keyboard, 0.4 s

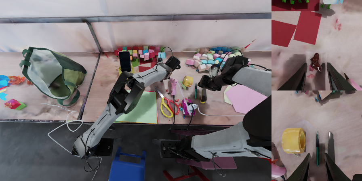R 428 482 291, 14 92 38, 93 1 -36, 37. L 180 535 412, 12 82 57, 98 -17 4, 50. Camera 556, -1 88 47, 100 1 0

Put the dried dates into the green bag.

R> f1 L> f3 w3 x1
